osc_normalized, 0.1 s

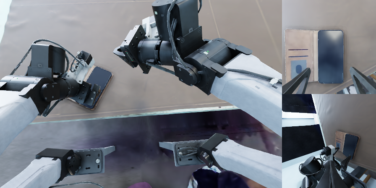R 293 42 213, 41 76 -51, -25 -44 -86, 0. L 253 174 62, 37 -19 -91, -47 -88 0, 92. Camera 58 7 555, 30 -5 -95, -7 -100 3

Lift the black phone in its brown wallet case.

[0.000, 0.000, 0.000, 0.000, 0.000, 0.000, 1.00, -0.011, -0.002, -0.052, 0.000, 0.000, 0.000, -1.00]
